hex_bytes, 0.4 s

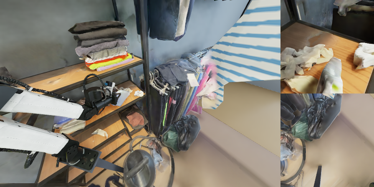R 517 169 170, 10 88 46, 98 -1 -21, 94. L -200 368 423, 42 33 85, 90 0 -44, 20. Camera 768, -7 67 74, 99 11 0

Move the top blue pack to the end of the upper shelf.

8008008008008008000007E180081C8007C57F9DA9
